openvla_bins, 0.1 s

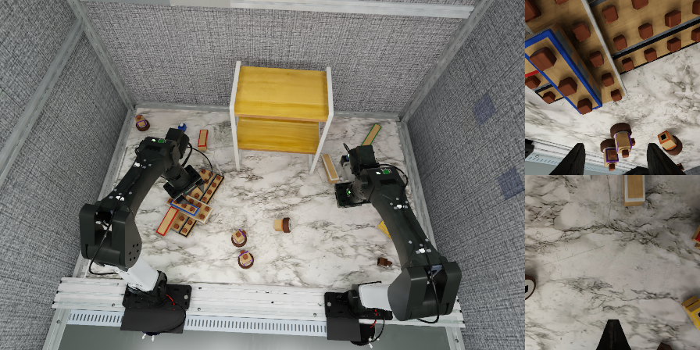R 253 72 902, -5 25 97, 99 -11 8, 0. L -216 64 927, 23 53 82, 73 -65 21, 52. Camera 981, 2 -48 -88

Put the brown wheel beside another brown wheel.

128 128 128 128 128 128 0 141 126 127 140 146 148 146
